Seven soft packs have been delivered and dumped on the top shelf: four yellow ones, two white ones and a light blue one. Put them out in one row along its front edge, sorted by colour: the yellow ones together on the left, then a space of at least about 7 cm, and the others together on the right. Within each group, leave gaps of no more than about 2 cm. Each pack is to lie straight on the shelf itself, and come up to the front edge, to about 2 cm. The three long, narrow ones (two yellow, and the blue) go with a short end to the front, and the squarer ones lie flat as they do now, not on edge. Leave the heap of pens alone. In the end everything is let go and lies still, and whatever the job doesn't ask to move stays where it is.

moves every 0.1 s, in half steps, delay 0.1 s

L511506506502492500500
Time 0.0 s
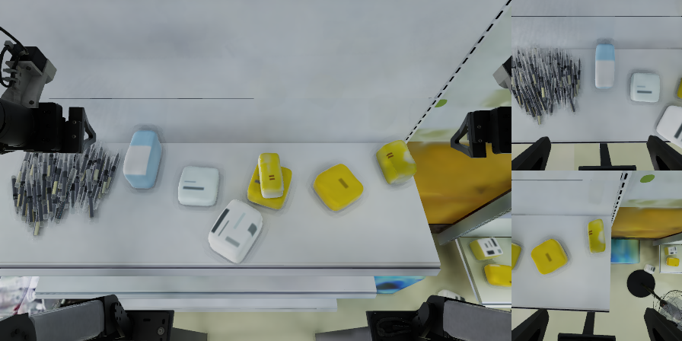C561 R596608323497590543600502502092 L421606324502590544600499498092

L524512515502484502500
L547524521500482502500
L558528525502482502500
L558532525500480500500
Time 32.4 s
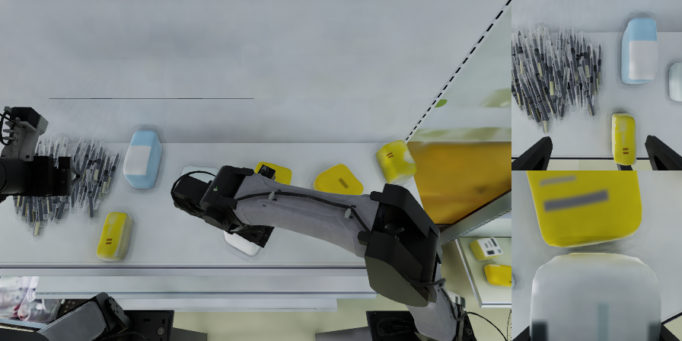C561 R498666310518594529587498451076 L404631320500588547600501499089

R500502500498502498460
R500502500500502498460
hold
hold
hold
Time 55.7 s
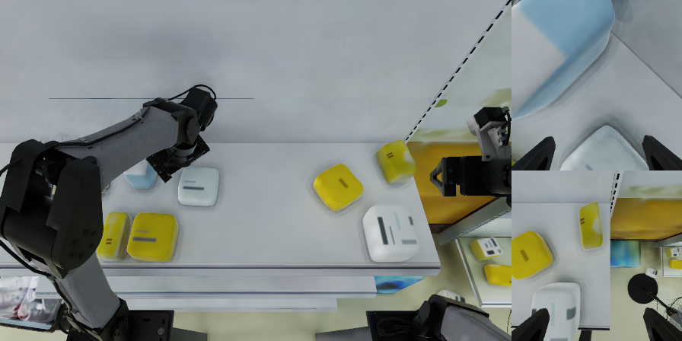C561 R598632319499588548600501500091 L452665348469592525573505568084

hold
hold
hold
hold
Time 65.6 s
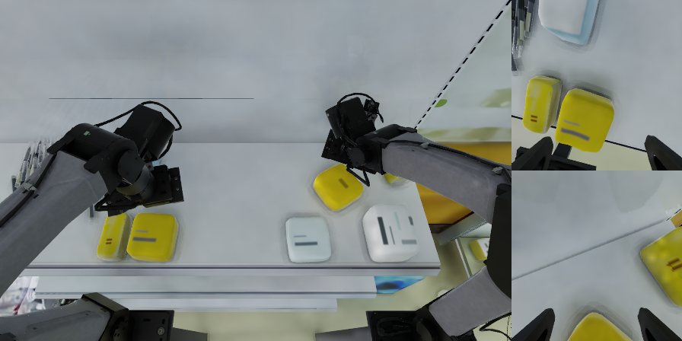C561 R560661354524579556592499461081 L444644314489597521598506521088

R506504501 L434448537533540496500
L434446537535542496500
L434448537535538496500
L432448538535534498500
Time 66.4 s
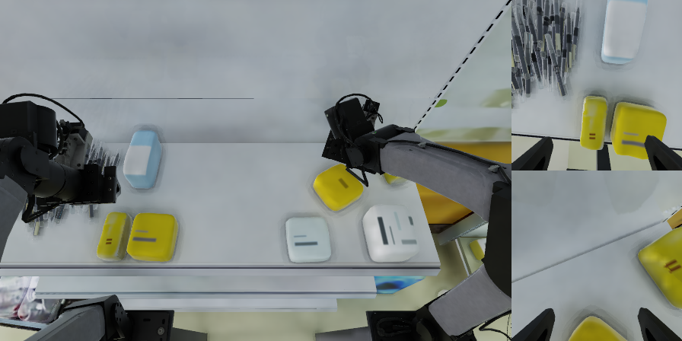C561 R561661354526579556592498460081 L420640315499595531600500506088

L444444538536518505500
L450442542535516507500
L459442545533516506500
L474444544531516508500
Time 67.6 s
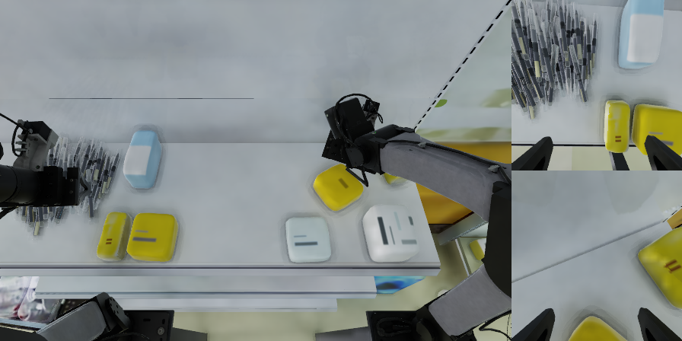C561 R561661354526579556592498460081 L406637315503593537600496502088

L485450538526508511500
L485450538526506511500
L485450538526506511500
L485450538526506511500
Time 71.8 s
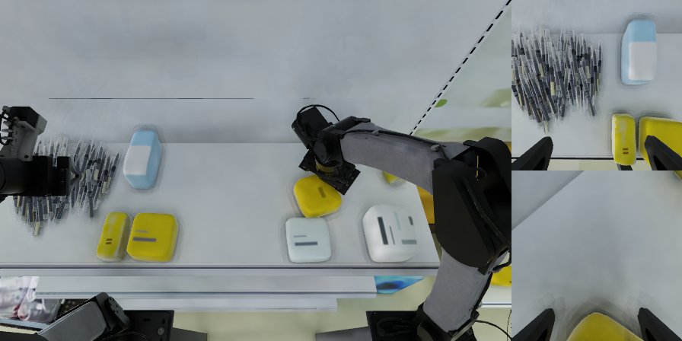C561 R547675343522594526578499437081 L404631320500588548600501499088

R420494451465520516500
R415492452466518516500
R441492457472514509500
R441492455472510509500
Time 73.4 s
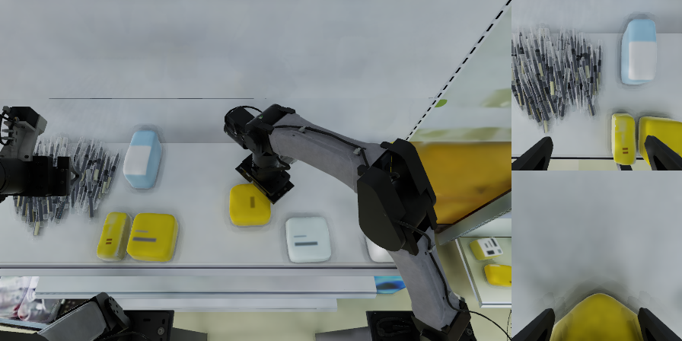C561 R504675332499600499569500428081 L404631320500588547600501499088

R450492430482504501500
R456494433477504504500
R454494430475504505500
R461494438477504504500
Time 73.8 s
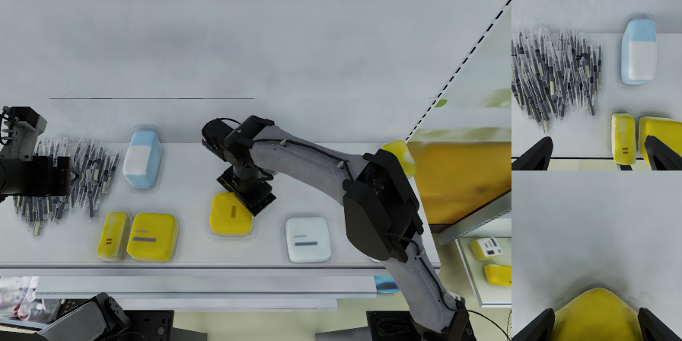C561 R492675324493600495569501428081 L404631320500588547600501499088

R456492433477502504500
R456492433477502504500
R468492443479502502500
R474492444480502500500
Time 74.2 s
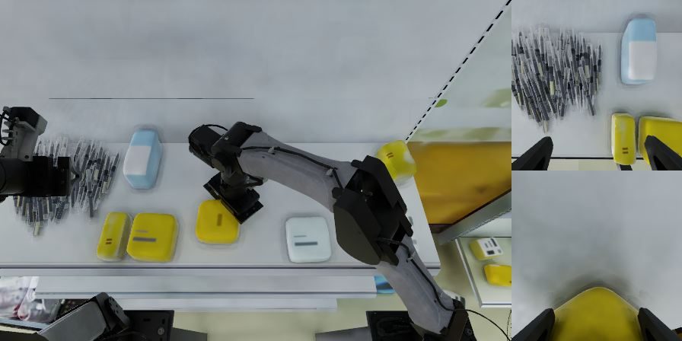C561 R484674318488599490570501428081 L404631320500588547600501499088

R477494449482502499500
R480494454484502497500
R482492456487500495500
R487492459487500495500
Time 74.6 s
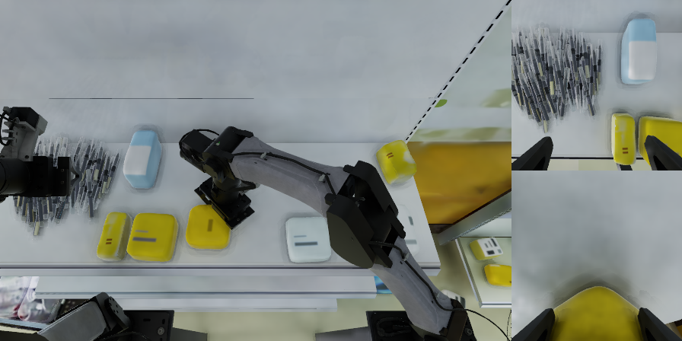C561 R479674315486598488569502428081 L404631320500588547600501499088

R492492464489500494500
R494492464489500494500
R494492464489500494500
R496492467489500494500
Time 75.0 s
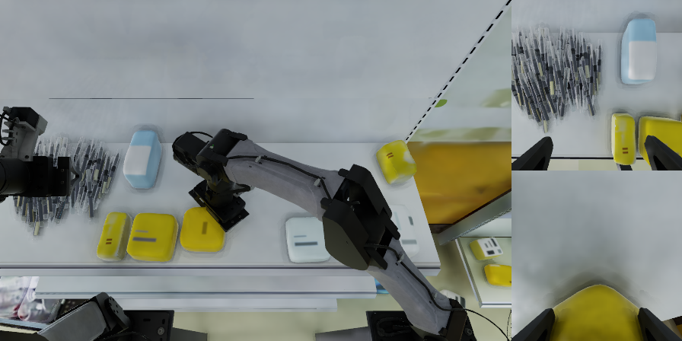C561 R476674314484598488570502428081 L404631320500588547600501499088

R496492465489500494500
R496492465491500494500
R500494465489500494500
R504494468489500494500
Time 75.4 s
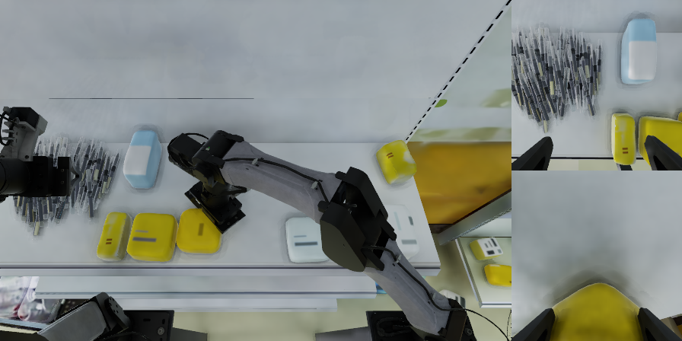C561 R474673313484598488570503428080 L404631320500588547600501499088

R505494472489500494500
R507494473489500494500
R507494473489500494500
R509496473489500494500
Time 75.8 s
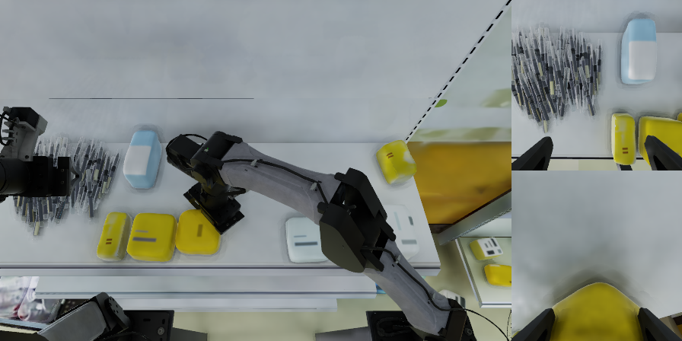C561 R474673313484598488570503428080 L404631320500588547600501499088

R509496475491500494500
R508498479493500495500
R509500485495500495500
R505500493
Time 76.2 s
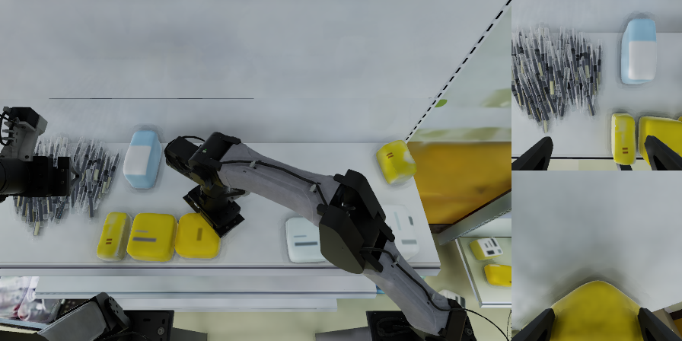C561 R475673309486598485570499428080 L404631320500588547600501499088

R504502499
hold
hold
hold
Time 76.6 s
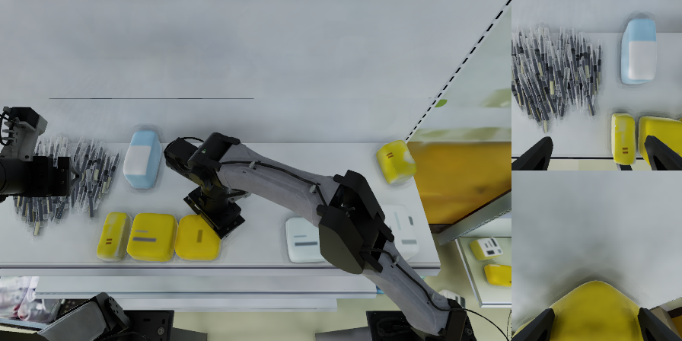C561 R475673309487598484570498428080 L404631320500588547600501499088

R513470506500498498500
R525440509
R530412516506496501500
R532400522512494502500
R545402533522484502500
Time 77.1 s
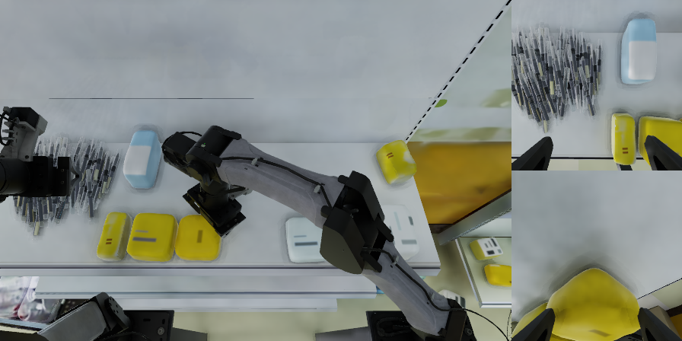C561 R476666308488598483570496429080 L404631320500588547600501499088

R556398549532476504500
R579416557535472498500
R595434560536470494500
R595456556532470490500
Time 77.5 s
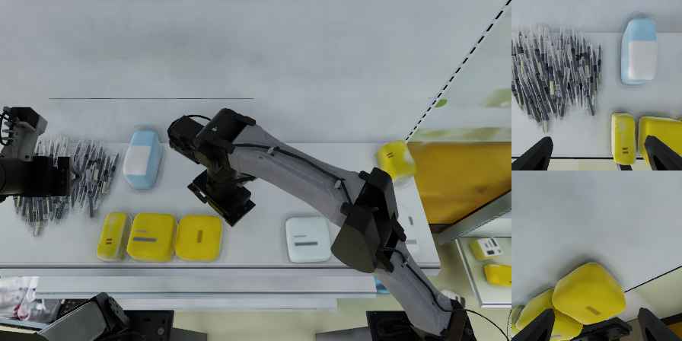C561 R485657313490599489577501436080 L404631320500588547600501499088

R593464558532470490500
R586464561534468490500
R590458561534468490500
R589456567538468493504
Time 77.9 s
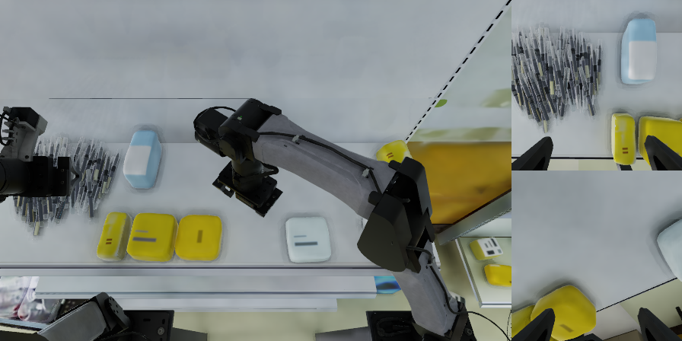C561 R499657317499600494584497446080 L404631320500588547600501499088

R591460568540468495500
R589464567540470495500
R587466567542470495500
R587466569542468495500
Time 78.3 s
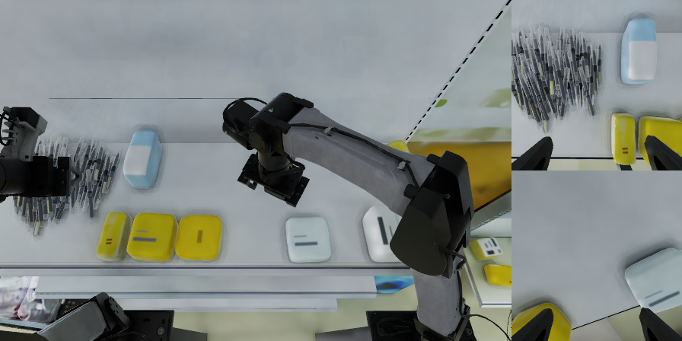C561 R513655322504600503590498456084 L404631320500588547600501499088

R589466567542468495500
R562466560537476499500
R562466558537474499500
R568468559539474497500
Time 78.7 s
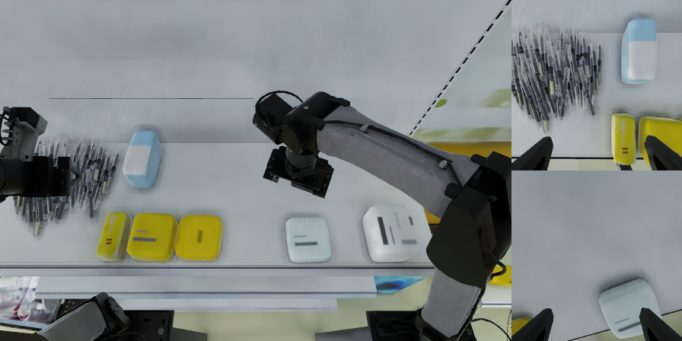C561 R524655327505599511593499464084 L404631320500588547600501499088

R585470556540470493500
R592464564543470496506
R593462568545468496506
R585462567543468496500
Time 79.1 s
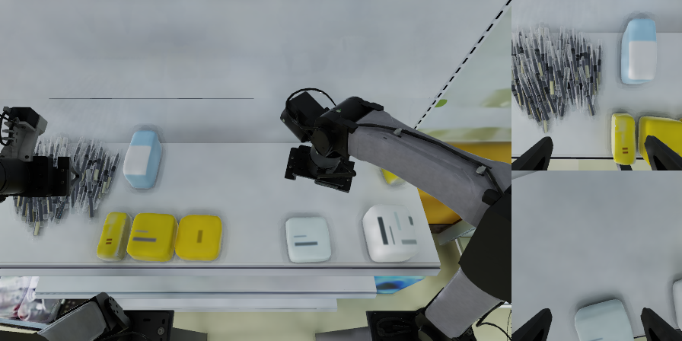C561 R538655331505598520597500476089 L404631320500588547600501499088

R584464564545466496500
R581466566545464498500
R580466562545466498500
R577462565545466498500
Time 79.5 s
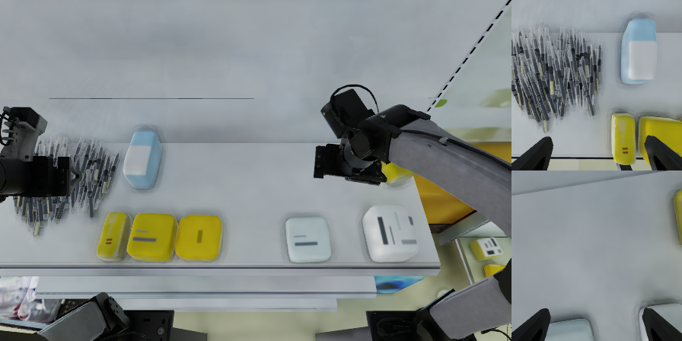C561 R553655336503595530599500488089 L404631320500588547600501499088

R573460564547464501500
R572460562547462501500
R575464557545466500500
R573466554543468500500
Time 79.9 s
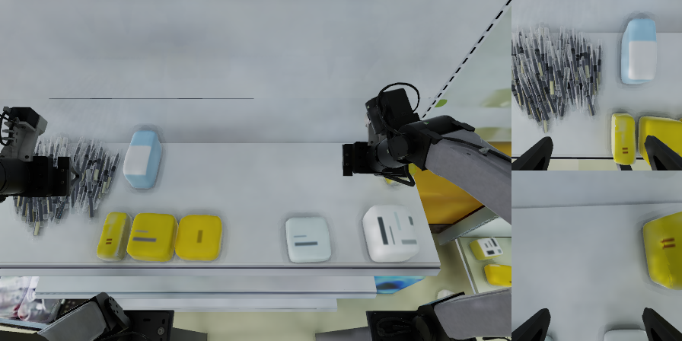C561 R567655340499592539600501499089 L404631320500588547600501499088

R576470553543472500500
R552468546539476499500
R549470544537478499500
R545468543537480499500
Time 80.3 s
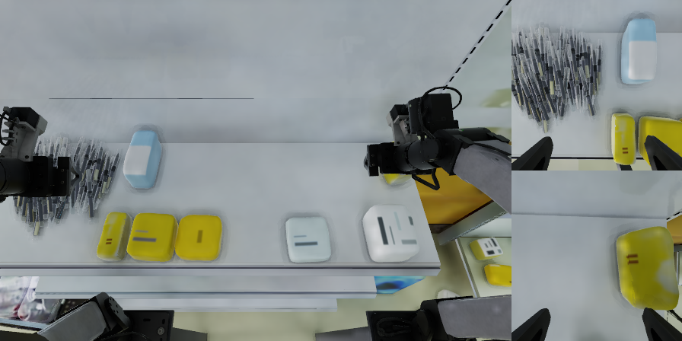C561 R578658343495589544600503506089 L404631320500588547600501499088

R550472540535482498500
R550472538533486496500
R540470536531486496500
R524470533529486495500
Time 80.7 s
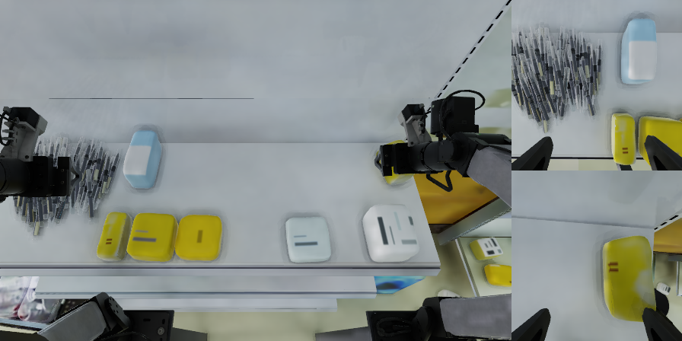C561 R585658345491587549599504510089 L404631320500588547600501499088

R521474530525488497500
R522478526523490496500
R524480527521492496500
R525482527521494496500
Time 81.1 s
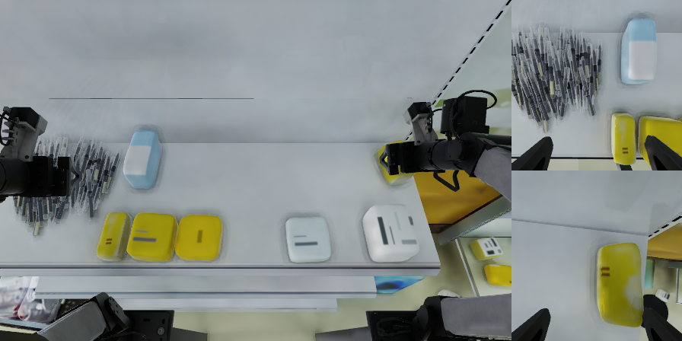C561 R588657346489586551599505513089 L404631320500588547600501499088

R524484527521494496500
R525484527521494496500
R522484526521494496500
R518484526520494493500
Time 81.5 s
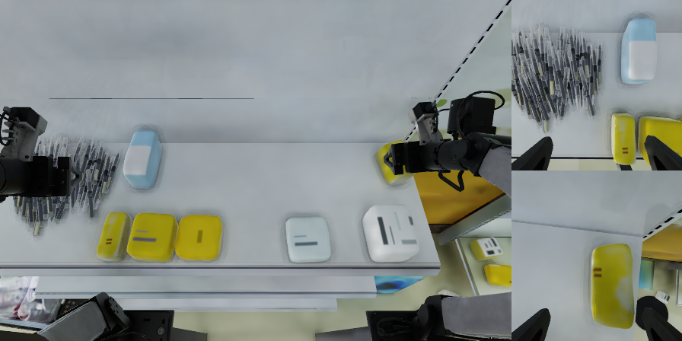C561 R590658347489585551599505513089 L404631320500588547600501499088

R512482523520494493500
R510480522520496493500
R510480522519496495500
R510480522519496495500
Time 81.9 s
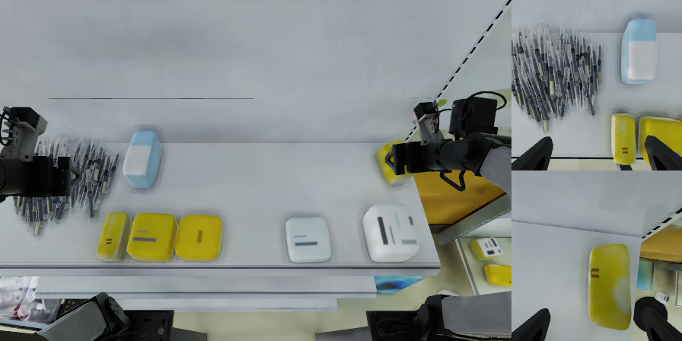C561 R591658347489585552599505514089 L404631320500588547600501499088

R510480522517496495500
R507480520515498495500
R503480517513498496500
R502484511509500498500
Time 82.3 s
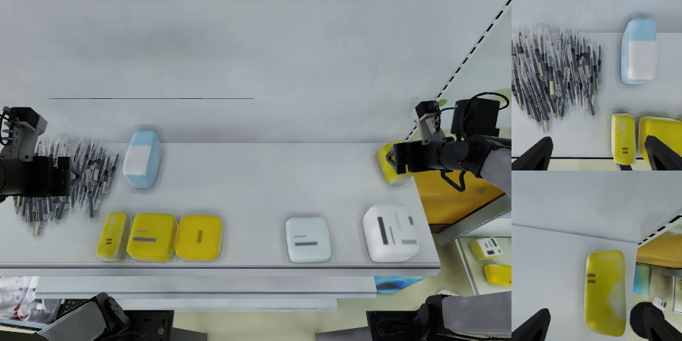C561 R592658349489582556599502516089 L404631320500588547600501499088

R501486504506500499500
R500490502
R500492500
hold
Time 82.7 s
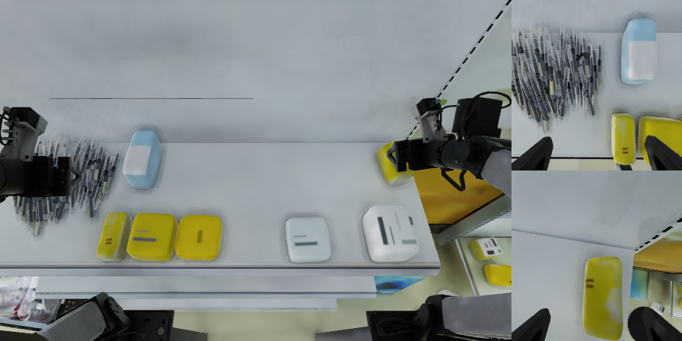C561 R592656350489581558599501516089 L404631320500588547600501499088

hold
hold
R505518505502502500500
R508534512504502499500
R507558507
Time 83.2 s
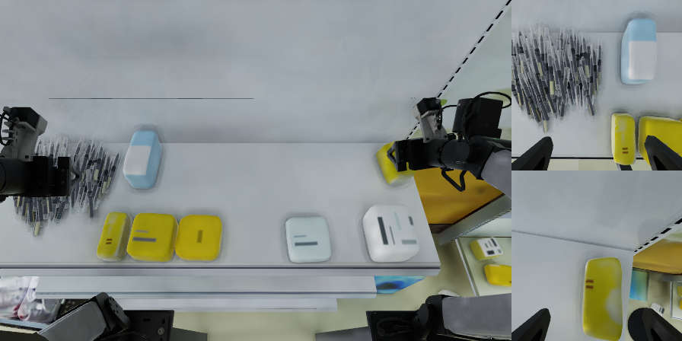C561 R592657350490580559599501516089 L404631320500588547600501499088

R505576505
R504580501498500502500
R504574501496500501500
R503552505
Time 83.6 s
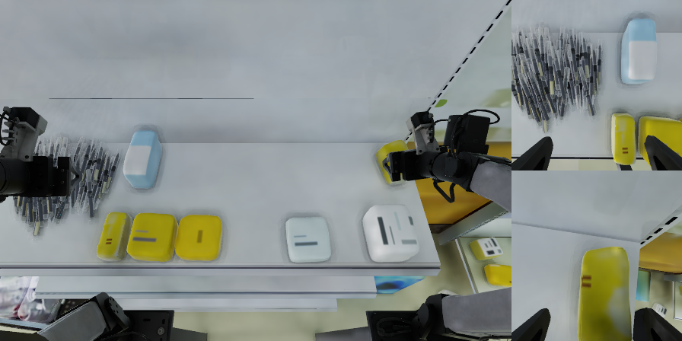C561 R592666349490580559599501515089 L404631320500588547600501499088

R501540506
R501530506
R499526504
R499522504
